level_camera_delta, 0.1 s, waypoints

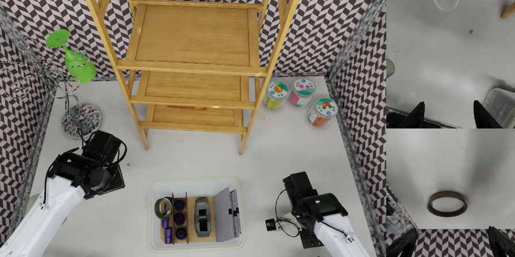R 334 860 142, 37 93 6, -11 -2 99, 91. L -250 780 235, -11 98 19, 94 4 33, 60. Camera 941, -1 88 47, 100 1 0

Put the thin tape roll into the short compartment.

R521506498500498492501 L500500500500500500500
